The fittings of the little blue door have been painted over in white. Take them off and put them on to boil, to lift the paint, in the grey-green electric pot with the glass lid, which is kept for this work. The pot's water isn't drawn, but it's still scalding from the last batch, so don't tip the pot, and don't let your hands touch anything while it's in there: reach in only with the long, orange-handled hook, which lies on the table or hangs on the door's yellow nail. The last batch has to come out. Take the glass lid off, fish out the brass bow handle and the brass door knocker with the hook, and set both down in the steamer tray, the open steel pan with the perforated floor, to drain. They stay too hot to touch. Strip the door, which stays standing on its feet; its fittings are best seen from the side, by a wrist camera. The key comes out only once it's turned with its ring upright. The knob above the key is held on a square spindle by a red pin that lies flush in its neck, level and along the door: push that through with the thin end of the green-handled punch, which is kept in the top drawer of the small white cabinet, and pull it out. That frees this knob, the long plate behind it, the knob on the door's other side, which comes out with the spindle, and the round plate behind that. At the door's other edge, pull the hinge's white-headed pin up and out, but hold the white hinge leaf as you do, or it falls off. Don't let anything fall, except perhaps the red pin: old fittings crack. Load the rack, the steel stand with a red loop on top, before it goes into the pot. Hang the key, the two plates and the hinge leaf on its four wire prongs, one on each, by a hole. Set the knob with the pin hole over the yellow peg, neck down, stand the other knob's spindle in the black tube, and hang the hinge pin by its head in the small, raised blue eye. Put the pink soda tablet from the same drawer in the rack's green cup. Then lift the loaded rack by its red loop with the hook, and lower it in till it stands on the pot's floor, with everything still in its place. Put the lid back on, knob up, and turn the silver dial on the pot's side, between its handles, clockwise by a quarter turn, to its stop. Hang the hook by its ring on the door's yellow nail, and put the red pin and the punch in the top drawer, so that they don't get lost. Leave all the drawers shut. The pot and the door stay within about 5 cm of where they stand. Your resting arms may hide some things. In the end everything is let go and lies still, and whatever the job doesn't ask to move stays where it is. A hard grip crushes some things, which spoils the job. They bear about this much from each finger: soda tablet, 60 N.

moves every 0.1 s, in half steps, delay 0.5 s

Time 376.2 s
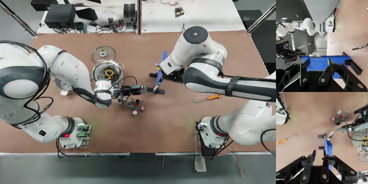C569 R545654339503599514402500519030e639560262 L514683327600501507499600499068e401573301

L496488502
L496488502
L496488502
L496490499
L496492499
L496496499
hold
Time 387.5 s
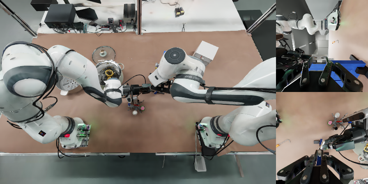C569 R533670331503599513402501520014e630560268 L530680329600499508501600500053e406578304

R501412498 L496506499
R501408498 L496506499
R511416491505500504490 L496506499
R518432486 L496506499
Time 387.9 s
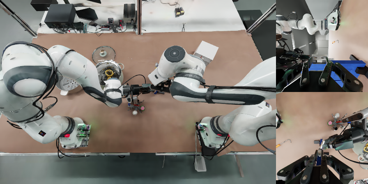C569 R533669331504599512402501520014e630560268 L530680329600499508501600500053e406578304

R523448482 L496506499
R524460480 L496506499
R529466477 L496506499
R533472475 L496506499
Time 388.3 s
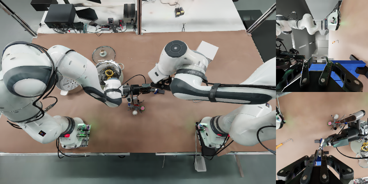C569 R533662331504599512402502520014e631560267 L530680329600499508501600500053e406578304

R538474471 L496506499
R542476469 L496506499
R542478469 L496506499
R540480472 L496506499
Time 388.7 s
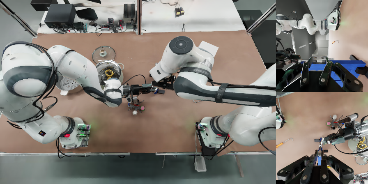C569 R533657331502599513402499520014e634560265 L530680329600499508501600500053e406578304

R536482474 L496506499
R532484476 L496506499
R531486478 L496506499
R529486477 L496506499
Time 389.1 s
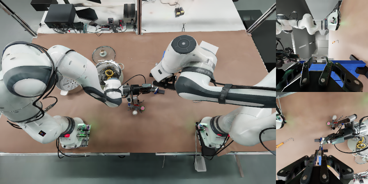C569 R534655330501599514402499519014e635560263 L530680329600499508501600500053e406578304

R529486477 L496506499
R529486477 L496506499
R529486477 L496506499
R529484477 L496506499
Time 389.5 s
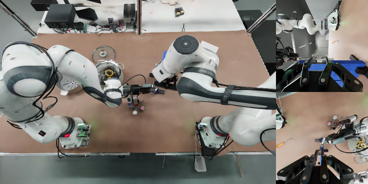C569 R535655329501599514402499519014e637560262 L530680329600499508501600500053e406578304

R526486482 L496506499
R518488488 L496506499
R513494492 L496506499
R511496495 L496506499
R508498496 L496506499
R508498496 L496506499
R508498496 L496506499
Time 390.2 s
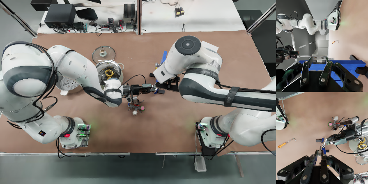C569 R537653327502599513402500519014e638560261 L530680329600499508501600500053e406578304

R508496496 L496506499
R508496496 L496506499
R508496496 L496506499
R506496495 L496506499
R506496495 L496506499
R505496496 L496506499
R505496496 L496506499
R507496497 L496506499
R507496497 L496506499
R505496496 L491506496
R505498496 L487506491
R505498496 L481506486
R505498496 L476506482
R505498496 L465502477
R505496496 L454500472
R504496498 L447496467
R504498498 L446494466
L451492469
L456490473
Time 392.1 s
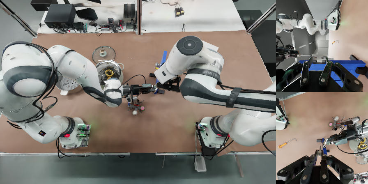C569 R538653327503599513402500519014e639560260 L530680329600499508501600500053e406577304

L472474484
L481460489504500495490
L483454490505500494490
L482452487505500494490
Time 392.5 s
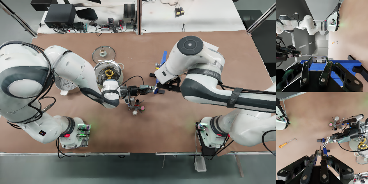C569 R538653327503599513402500520014e639560260 L525681326600500508500600499053e404576303

L482452487503500492490
L485454489503500492490e476478478
L490456493503500492490
L494458495504500491490
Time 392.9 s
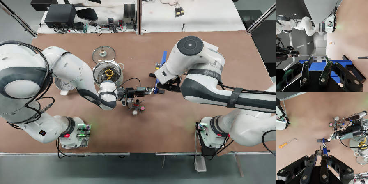C569 R538653326503599513402500520014e640560260 L521684324600504508497600498053e403575302

L495462496504500491490
L497462493505500494490
L500462493503502492490
L500462493506502492490
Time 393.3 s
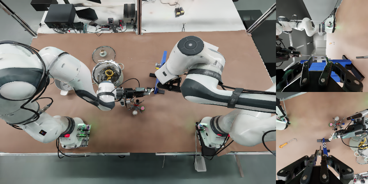C569 R539653326503599513402500520014e640560260 L519683323600504508496600498053e402573300

L499462494506502492490
L499462494506502492490
L499462494503502492490
L499462494503502492490
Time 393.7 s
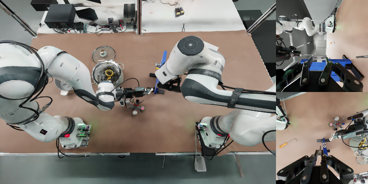C569 R539653326503599513402500520014e640560260 L518683323600504509497600498053e401573301

L499462494503502492490
L499462494503502492490
L500462493503502492490
L497466493503502492490
L497474493
L496482495
L498486496
L498486496
L498486496
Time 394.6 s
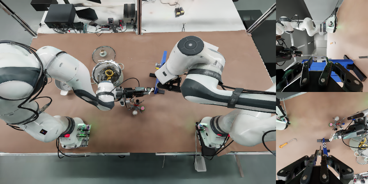C569 R539653326503599513402500520014e640560260 L519681323600502508498600499053e401573300

L498486496
L498486496
L500486497
L500488497
L498492499
L498494499
L498494499
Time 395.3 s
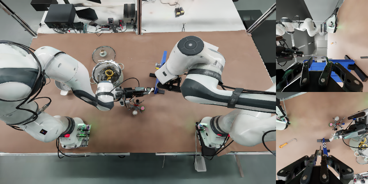C569 R539653326503599513402500520014e640560260 L518680322600501508499600500053e400572299

L498494499
R511496508 L500494497504502501490
R524492515 L500494497508506503490
R543488526 L498494496519512508490
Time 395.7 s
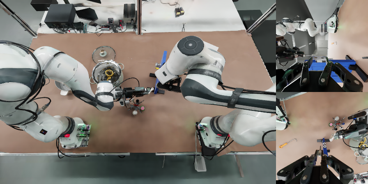C569 R539653326503599513402500520014e640560260 L518679322600500508500600500053e400572299

R557482534 L495498494528518513490
R560482533 L494498495537526517490
R558482532503494500490 L494498498543528519490
R541488522503494500490 L496498502545530520490
R527494514503494500490 L499498502546530521490
R515498511504494498490 L500498500546530521490
R510498510504494498490 L500498500548530520490
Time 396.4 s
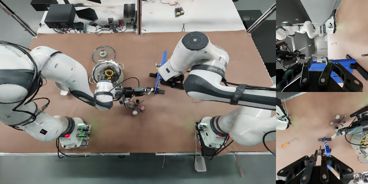C569 R543652330503599512402500522014e642560259 L517678321600503503497600508053e399571297

R507498510504494498490 L500500500548532520490
R507498510504494498490 L500500500548532520490
R507498510504494498490 L500500500549532521490
R507498510504494498490 L500500500549530521490
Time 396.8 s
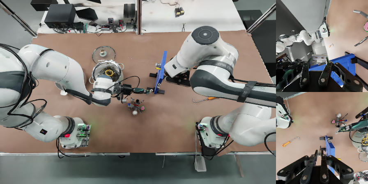C569 R548650332502599512402500522014e645561257 L516678320599513491490595529053e396568293

R507498510 L501500498549530521490
R506498509 L501498498548530520490
R503498507 L502498501548532520490
R502498504 L500498503548532520490
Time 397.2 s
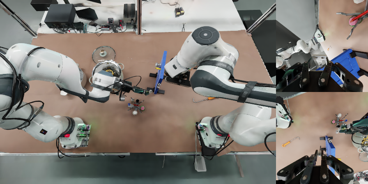C569 R549650332502599512402500522014e646561257 L514677319595525480488585551053e394566290

R499500502 L502498504548530520490
L502498504548530520490
L503496502548530520490
R499500504 L504494501545530520490
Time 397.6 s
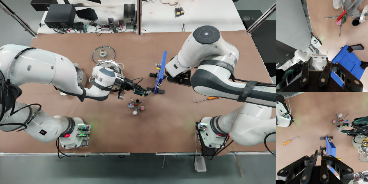C569 R550650333503599512402500520014e646561257 L513677318588540474489570571053e393565285

R499500504 L504494501545530520490
R498500503 L506492502545528520490
L506492502545528520490
L507492500543528519490
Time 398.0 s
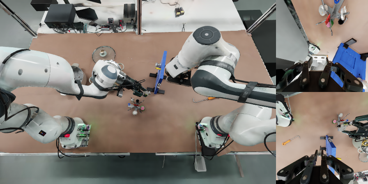C569 R550650332503599513402500519014e646561256 L511678318579555472495550586053e392563282

L507492500543528519490
L507492500543528519490
L507494497542528520490
L506494495542528520490
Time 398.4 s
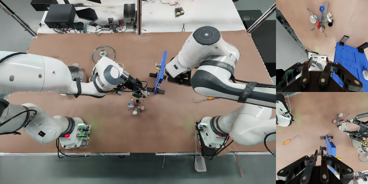C569 R550650333503599513402500519014e646561256 L510678317568569475506529595053e391562278

L504494491542530520490
L503496490542530520490
L501496488540530519490
L502496487540528519490
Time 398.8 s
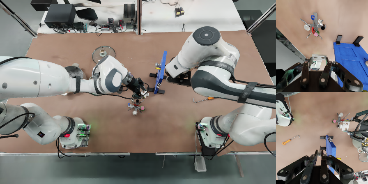C569 R550650333503599514402500519014e646561256 L509678316557580481519509598053e390562275

L505496486538528520490
L507496483536526519490
L508498481532526518490
L508498479528524520490
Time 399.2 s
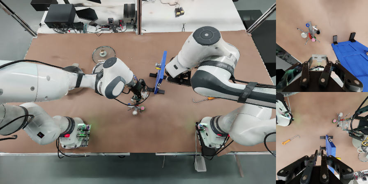C569 R550650333503599514402500519014e646561256 L508678314544589491535493593052e390562273

L509498477525524520490
L514496478523522519490
L519494477520520520490
L523496475517518517490
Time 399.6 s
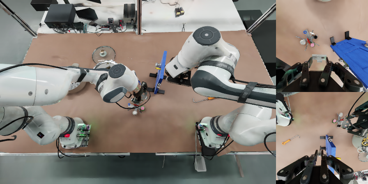C569 R550650333503599514402500519014e646561256 L507679312533594503549480585052e390561272

L529500474514516518490
L533504472510516517490
L537510470507514517490
L538514468504512518490
